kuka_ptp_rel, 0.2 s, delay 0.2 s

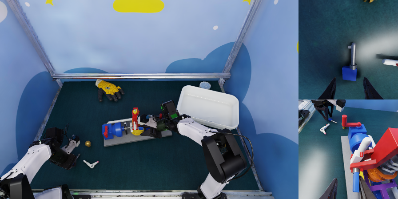R joints 25 96 57 -15 -50 -52, 298 -28 124, 3 85 -52, 100 2 8, 32. L joints 12 69 33 -49 4 34, 175 334 24, 10 -4 -99, -38 -92 0, 45. Camera -125 -58 883, 64 -1 -77, -1 -100 0

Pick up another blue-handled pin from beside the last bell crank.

R: GRIP(31.5)
L: PTP_REL {A1 0.31, A2 -0.11, A3 -0.02, A4 -0.04, A5 0.04, A6 0.33}
L: GRIP(44.9)
